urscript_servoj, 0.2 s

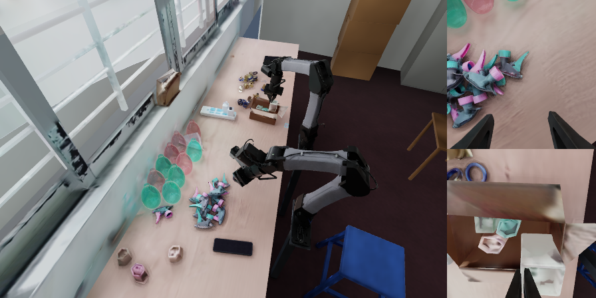R joints -39 93 78 -69 4 56, 238 -432 143, 4 -11 -99, -99 9 -5, 4. L joints -7 67 50 -40 15 21, 289 158 154, 48 -31 -82, -53 -85 0, 62. Camera 195 756 949, 19 -66 -73, -96 -27 0
servoj([-0.6815, 1.6191, 1.3639, -1.1999, 0.0729, 0.9772]) # right
rq_move(244) # right
servoj([-0.1193, 1.1674, 0.8722, -0.7050, 0.2622, 0.3720]) # left
rq_move(82) # left

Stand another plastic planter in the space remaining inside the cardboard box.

servoj([-0.6618, 1.5967, 1.2597, -1.1135, 0.0932, 0.9760]) # right
rq_move(255) # right
rq_move(81) # left
